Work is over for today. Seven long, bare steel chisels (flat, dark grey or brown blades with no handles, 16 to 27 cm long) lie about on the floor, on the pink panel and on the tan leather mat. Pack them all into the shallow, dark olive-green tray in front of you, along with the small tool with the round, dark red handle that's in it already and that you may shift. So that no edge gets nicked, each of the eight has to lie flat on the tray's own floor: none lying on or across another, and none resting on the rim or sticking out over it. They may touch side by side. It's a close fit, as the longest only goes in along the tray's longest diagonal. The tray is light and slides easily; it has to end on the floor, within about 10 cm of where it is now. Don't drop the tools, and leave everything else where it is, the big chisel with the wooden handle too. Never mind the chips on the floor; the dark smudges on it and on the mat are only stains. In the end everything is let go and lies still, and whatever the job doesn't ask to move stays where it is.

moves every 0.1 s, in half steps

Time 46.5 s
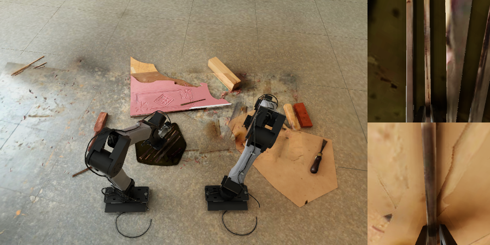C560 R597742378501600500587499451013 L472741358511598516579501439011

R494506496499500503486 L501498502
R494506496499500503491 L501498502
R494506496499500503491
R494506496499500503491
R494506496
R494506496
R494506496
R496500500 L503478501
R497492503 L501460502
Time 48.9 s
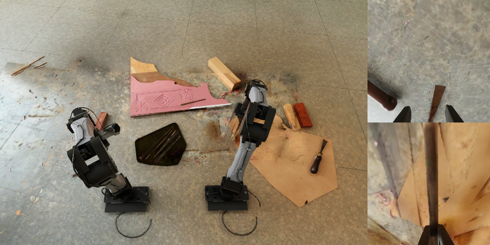C560 R580730389499600496588499452010 L404725344503600503564501423039

R343428465508524498491 L401578405490548507500
R345450464506526499491 L436570428492542506500
R348460467508528498491 L454554453496534506500
R347458474512530497491 L475528479501526506500
R345454479514530498491 L489516490500518504500
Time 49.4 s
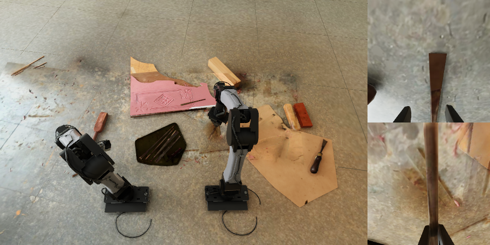C560 R549728380500600492586496449010 L393735333501600500551499414039

R346452485517532499491 L498512490498512501500
R347456483515532500491 L504510489497508499500
R347456483516532501491 L508510488
R344456486516532501491 L507510486
R340458492514532502491 L508510488
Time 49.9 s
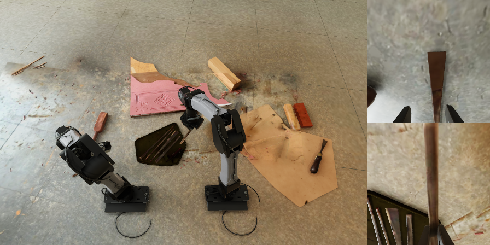C560 R514726373501600496582497443010 L392735333500600500547500412039

R341468490510532502491 L503506492
R348490480504532498491 L503502497
R351504472501532497491
R359524472501530497491
R367536475501530497491
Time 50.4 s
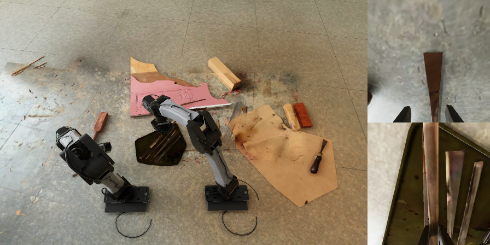C560 R476731368500600500577500436010 L393736332501600500546499411039

R405528484501526497491
R434514495502524499491
R473488504502518499491
R492472510504514500491
R502468510504510498491
